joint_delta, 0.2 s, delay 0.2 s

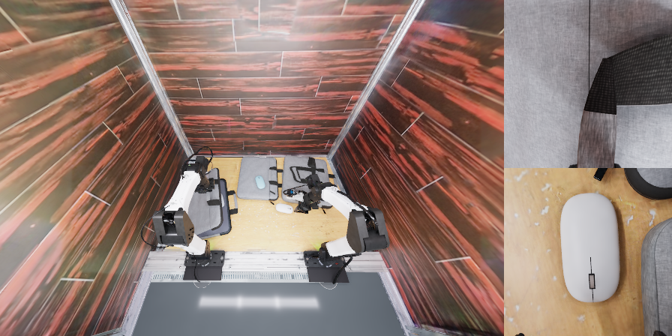R joints 9 86 53 -48 -22 -65, 262 -200 93, 8 40 -91, 97 -24 -2, 77. L joints 0 89 81 -71 -2 -12, 307 316 183, 16 4 -99, 21 -98 0, 17. Camera -118 52 907, 63 1 -78, 1 -100 -1

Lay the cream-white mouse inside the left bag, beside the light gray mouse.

R501496500496475489501 L500500500500500500483
